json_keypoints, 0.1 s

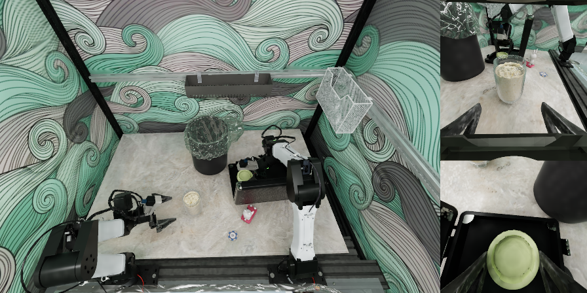R 404 -155 51, -5 65 -76, 98 18 8, 77. L 224 174 91, 32 -93 -19, -94 -33 2, 95. Camera -114 -41 868, 65 1 -76, -1 -100 -2
{"right": {"points": [410.6, -233.5, 142.0, 356.6, -163.7, 47.2, 451.8, -146.5, 55.4]}, "left": {"points": [185.3, 284.8, 114.2, 169.3, 154.5, 92.1, 278.1, 192.5, 89.7]}}

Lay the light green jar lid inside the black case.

{"right": {"points": [404.7, -237.0, 127.6, 362.8, -166.4, 35.6, 418.7, -156.7, 35.1]}, "left": {"points": [185.4, 284.6, 114.3, 169.2, 154.2, 92.3, 278.3, 192.4, 89.8]}}
